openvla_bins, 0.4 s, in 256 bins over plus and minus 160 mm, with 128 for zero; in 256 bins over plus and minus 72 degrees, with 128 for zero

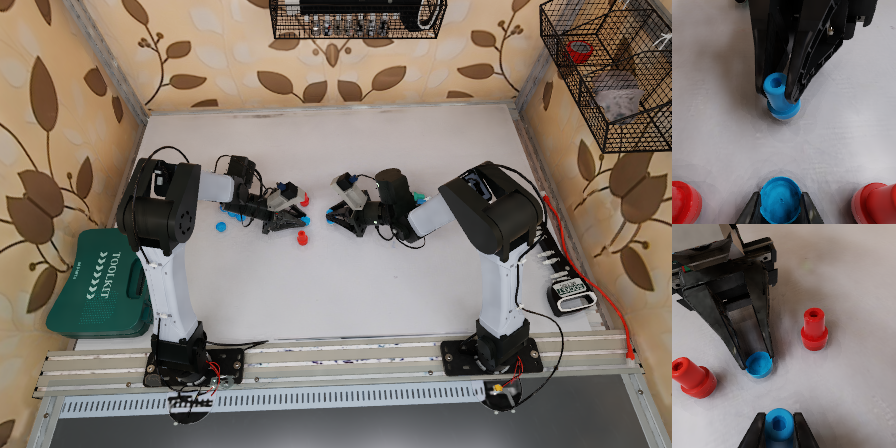R -10 -24 950, -87 0 49, 34 -71 62, 17. L -87 -11 968, 88 25 41, 1 84 -54, 25. Camera 831, -1 -52 -85

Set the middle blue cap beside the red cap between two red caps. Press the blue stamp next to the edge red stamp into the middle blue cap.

120 136 146 136 114 122 7 128 128 128 128 128 128 47
